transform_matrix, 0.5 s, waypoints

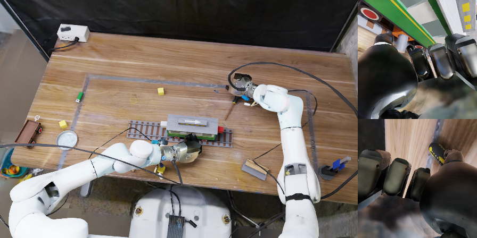R 720 -211 50, 31 -18 -93, -57 -82 -4, 41, tips 33 -132 245, 35 -184 246, 32 -137 144, 51 -142 133, 63 -144 118. L 462 -9 30, 78 -8 -62, -3 -100 9, 33, tips -43 144 235, -43 188 236, -17 148 143, 1 156 132, 19 161 122. Camera 32 1 1135, 43 4 -90, 9 -100 0
right matrix: 0.758 -0.572 0.313 0.720 -0.545 -0.819 -0.179 -0.211 0.359 -0.035 -0.933 0.050; gripper: 0.041; thumb: 0.033 -0.132 0.245; index: 0.035 -0.184 0.246; middle: 0.032 -0.137 0.144; ring: 0.051 -0.142 0.133; little: 0.063 -0.144 0.118
left matrix: 0.623 -0.031 0.782 0.462 0.053 -0.995 -0.081 -0.009 0.781 0.092 -0.618 0.030; gripper: 0.033; thumb: -0.043 0.144 0.235; index: -0.043 0.188 0.236; middle: -0.017 0.148 0.143; ring: 0.001 0.156 0.132; little: 0.019 0.161 0.122

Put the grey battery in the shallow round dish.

right matrix: 0.757 -0.573 0.312 0.720 -0.545 -0.819 -0.180 -0.210 0.359 -0.034 -0.933 0.050; gripper: 0.044; thumb: 0.033 -0.133 0.245
left matrix: 0.624 -0.031 0.781 0.464 0.050 -0.996 -0.080 -0.008 0.780 0.089 -0.620 0.030; gripper: 0.005; thumb: -0.038 0.153 0.232; index: -0.039 0.176 0.232
